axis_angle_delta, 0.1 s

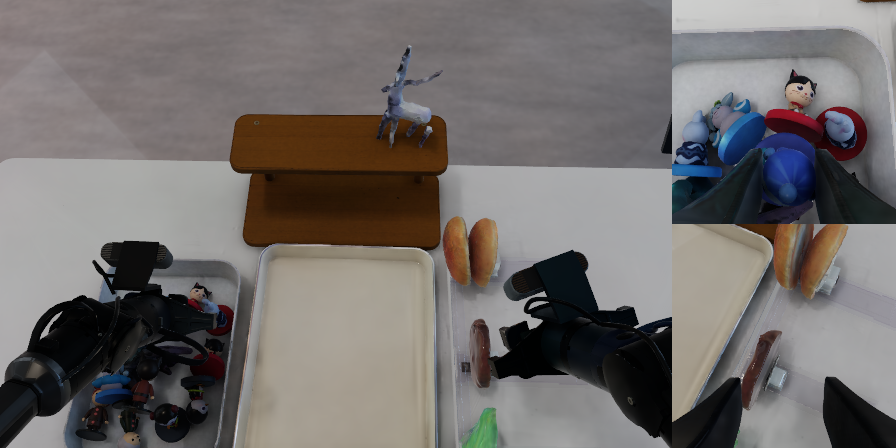R 297 -177 185, 50 23 -83, 41 -91 -1, 42. L 345 254 90, 50 -1 -87, -1 -100 0, 26. Camera 5 -12 866, 52 7 -85, 6 -100 -4

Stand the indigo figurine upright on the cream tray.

right position: 0.0 0.0 0.0; gripper: 4.2
left position: 1.6 -3.2 2.9; rotation: -0.09 -0.27 -0.96 5.8; gripper: 0.0
